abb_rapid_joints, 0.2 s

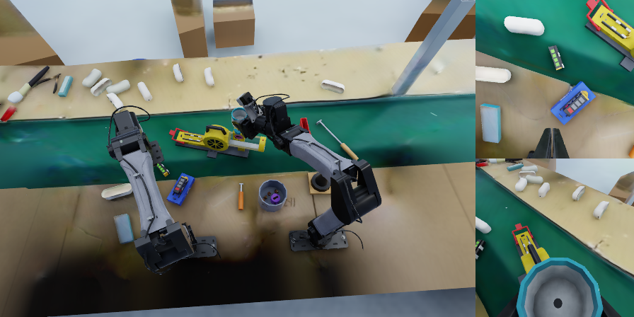R joints 26 86 61 -2 -17 -9, 391 16 216, 64 63 -44, 70 -71 0, 56. L joints 20 69 78 -77 1 1, 233 320 230, 34 13 -93, 34 -94 -1, 3. Camera -193 49 982, 48 -1 -88, -6 -100 -2
T_ROB_R: MoveAbsJ [25.7,85.6,60.9,-2.1,-16.6,-9.5], vmax, fine, tool0;
T_ROB_R: g_MoveTo 56.0;
T_ROB_L: MoveAbsJ [20.5,68.7,77.9,-76.8,0.6,0.6], vmax, fine, tool0;
T_ROB_L: g_MoveTo 2.6;

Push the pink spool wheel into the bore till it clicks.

T_ROB_R: MoveAbsJ [25.9,87.4,60.3,-0.1,-16.2,-9.3], vmax, fine, tool0;
T_ROB_R: g_MoveTo 14.5;
T_ROB_L: g_MoveTo 1.8;
